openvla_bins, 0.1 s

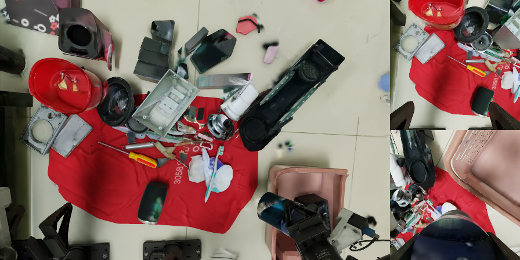R 237 206 500, -13 -42 90, 46 78 43, 77. L -284 151 389, 1 -49 87, 100 -6 -5, 92. Camera 693, 9 7 -99

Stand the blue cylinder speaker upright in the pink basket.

139 130 134 126 135 127 151 128 128 127 129 127 129 255
